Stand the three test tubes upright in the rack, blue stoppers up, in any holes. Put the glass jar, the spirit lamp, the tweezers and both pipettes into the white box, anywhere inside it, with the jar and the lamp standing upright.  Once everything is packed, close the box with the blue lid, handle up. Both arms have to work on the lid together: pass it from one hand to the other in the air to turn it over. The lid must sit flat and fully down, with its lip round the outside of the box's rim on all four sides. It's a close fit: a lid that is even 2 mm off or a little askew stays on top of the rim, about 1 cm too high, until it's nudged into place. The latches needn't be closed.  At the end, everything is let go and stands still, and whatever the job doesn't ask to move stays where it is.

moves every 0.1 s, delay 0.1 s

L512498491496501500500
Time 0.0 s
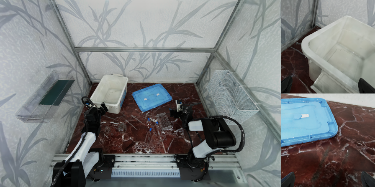C550 R574706382484548586598495521095 L421677368475532591590474534095

L525497483491502501500
L526494480491501501500
L524491478489499502500
L521492475487496502500
L520493476487496502500
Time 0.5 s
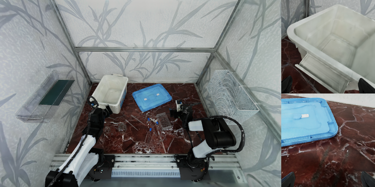C550 R574706382484548586598495521095 L432677362481541589593477530095

L519497473487495503500
L517503471486494503500
L517505471487494503500
L516506472487494504500
L516509472487493505500
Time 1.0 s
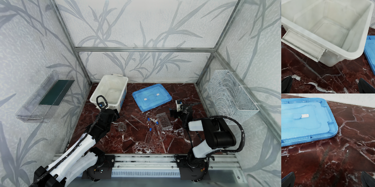C550 R574706382484548586598495521095 L447677353486554583594482528095

L516509473488494505500
L515511473489493504500
L514512473490493504500
L515512473490494504500
L506505482494494504500
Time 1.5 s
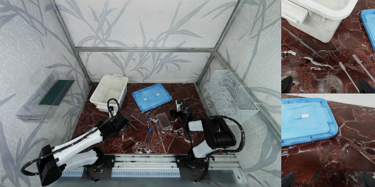C550 R574706382484548586598495521095 L460684342486569571596491528095

L504505485495494504500
L504505487496495504500
L508506486495497504500
L508505488496497504500
L505503490496497503500
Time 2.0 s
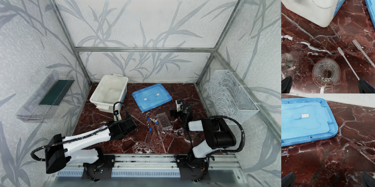C550 R574706382484548586598495521095 L466690336483575564595496530095

L503501492497498503500
L499502494498498503500
L498503495498499503500
L498505495498499503500
L498506495498499503500
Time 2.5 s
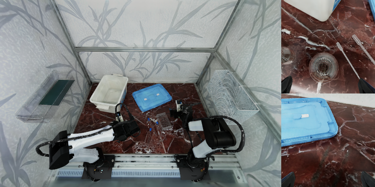C550 R574706382484548586598495521095 L468691334482576562595496532095

L499508495498500504500
L498509495498500504500
L496507496498500504500
L494506496498500504500
L494504497498500504500
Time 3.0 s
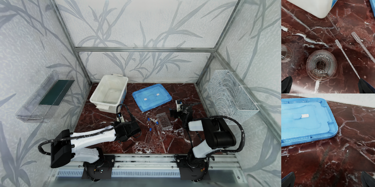C550 R574706382484548586598495521095 L470693334483577561595496532095

L493503497499500504500
L493503497499500505500
L492503497499500505500
L492503497499500505500
L492503497499500505500
L493502497499500505500
L493502497499500505500
L493502497499500505500
L493502497499500505500
L493502497499500505500
L490515501499499505500
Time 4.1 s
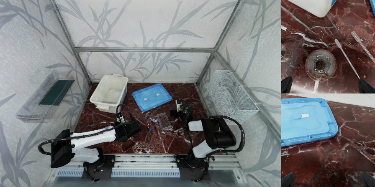C550 R574706382484548586598495521095 L470694334483577561595496532095

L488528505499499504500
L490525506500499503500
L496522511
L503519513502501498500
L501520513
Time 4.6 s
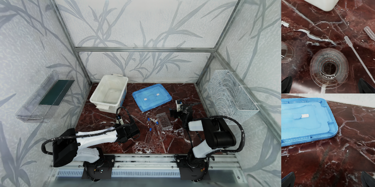C550 R574706382484548586598495521095 L466703334478578559594501533095

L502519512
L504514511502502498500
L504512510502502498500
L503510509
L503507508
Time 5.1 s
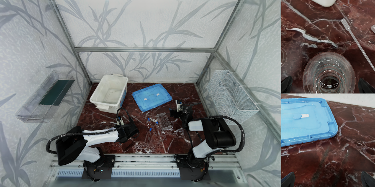C550 R574706382484548586598495521095 L465710337478577560594501533095

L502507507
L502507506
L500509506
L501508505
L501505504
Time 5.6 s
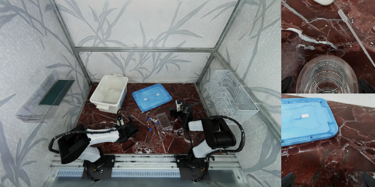C550 R574706382484548586598495521095 L465713338479577560594500533095

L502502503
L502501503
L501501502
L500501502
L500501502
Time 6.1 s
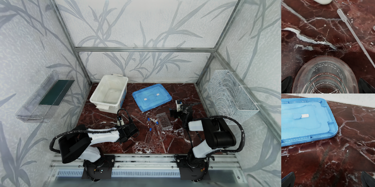C550 R574706382484548586598495521095 L466714339480577561595499533095

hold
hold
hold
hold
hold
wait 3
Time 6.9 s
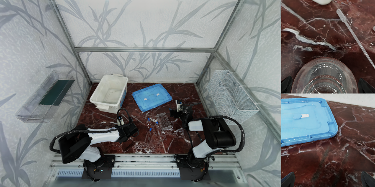C550 R574706382484548586598495521095 L466714339480577561595499532095

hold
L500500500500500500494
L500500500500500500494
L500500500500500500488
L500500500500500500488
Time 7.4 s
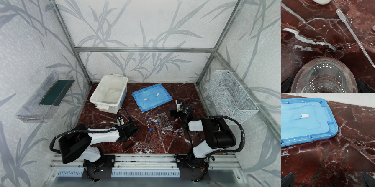C550 R574706382484548586598495521095 L466714339480577561595499532088

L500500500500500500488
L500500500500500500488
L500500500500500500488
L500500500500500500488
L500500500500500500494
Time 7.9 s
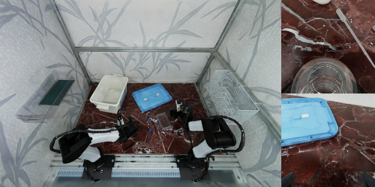C550 R574706382484548586598495521095 L466714339480577561595499532072

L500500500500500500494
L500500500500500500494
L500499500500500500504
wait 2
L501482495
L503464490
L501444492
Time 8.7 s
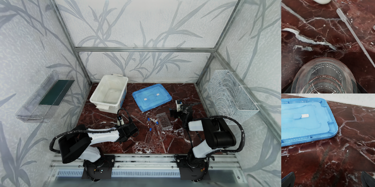C550 R574706382484548586598495521095 L465713338479578560595501532071

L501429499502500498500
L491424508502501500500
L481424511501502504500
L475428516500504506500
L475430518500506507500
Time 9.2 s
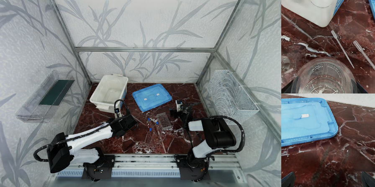C550 R574706382484548586598495521095 L465688341482577561595497531071

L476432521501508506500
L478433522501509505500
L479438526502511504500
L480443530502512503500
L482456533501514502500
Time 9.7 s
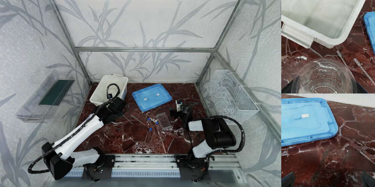C550 R574706382484548586598495521095 L454665351481576562596502528071

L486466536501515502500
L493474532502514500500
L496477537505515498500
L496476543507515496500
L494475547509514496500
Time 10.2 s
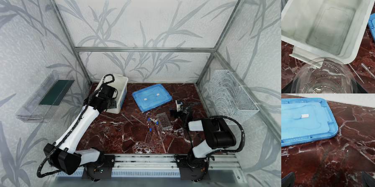C550 R574706382484548586598495521095 L445661362484581557598507517071

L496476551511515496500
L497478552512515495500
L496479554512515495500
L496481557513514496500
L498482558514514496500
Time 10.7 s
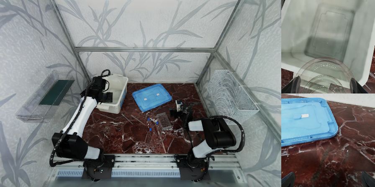C550 R574706382484548586598495521095 L438664376494584554600504506071

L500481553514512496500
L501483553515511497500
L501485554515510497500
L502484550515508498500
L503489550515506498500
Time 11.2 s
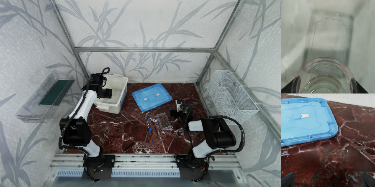C550 R574706382484548586598495521095 L435672390502585553600501495071

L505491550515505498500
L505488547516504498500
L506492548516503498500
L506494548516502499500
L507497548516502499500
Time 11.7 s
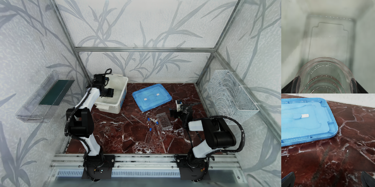C550 R574706382484548586598495521095 L435682400505585553600500491071

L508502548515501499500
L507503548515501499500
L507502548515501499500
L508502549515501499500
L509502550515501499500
